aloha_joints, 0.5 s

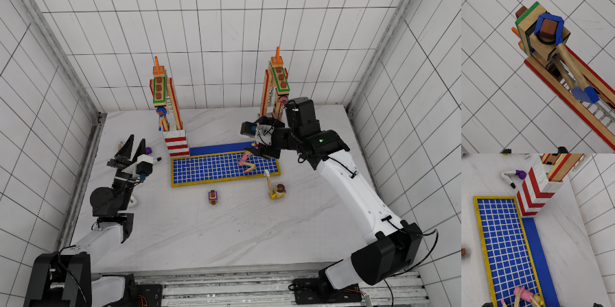R joints 21 87 90 -41 -28 -55, 370 -78 304, 47 69 -56, 86 -21 46, 65. L joints -2 74 23 73 13 44, 367 246 308, 88 -28 38, 8 -71 -70, 28. Camera -99 -2 933, 55 -2 -83, -4 -100 0
[-0.043, 1.283, 0.407, 1.282, 0.228, 0.762, 0.29, 0.367, 1.524, 1.565, -0.713, -0.496, -0.952, 0.69]

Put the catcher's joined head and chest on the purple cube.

[-0.045, 1.291, 0.406, 1.273, 0.235, 0.769, 0.31, 0.281, 1.498, 1.609, -1.055, -0.435, -1.295, 0.64]
